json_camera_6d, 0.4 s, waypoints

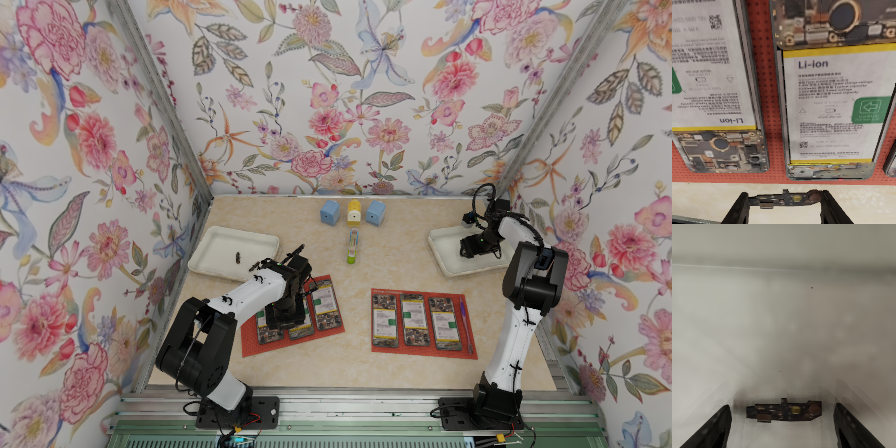R 472 98 1077, -8 42 90, 96 -20 18, 62. L -139 289 874, -4 70 72, 97 -13 18, 46. Camera 913, 1 -63 -78
{"right": {"position": [0.472, 0.098, 1.077], "rotation": [-0.254, -0.885, 0.390, 0.964, -0.197, 0.181], "gripper": 0.062}, "left": {"position": [-0.139, 0.289, 0.874], "rotation": [-0.218, -0.708, 0.672, 0.975, -0.127, 0.183], "gripper": 0.046}}

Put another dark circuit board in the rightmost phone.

{"right": {"position": [0.472, 0.098, 1.077], "rotation": [-0.254, -0.885, 0.389, 0.964, -0.196, 0.182], "gripper": 0.062}, "left": {"position": [-0.113, 0.283, 0.875], "rotation": [-0.240, -0.751, 0.615, 0.971, -0.184, 0.153], "gripper": 0.040}}
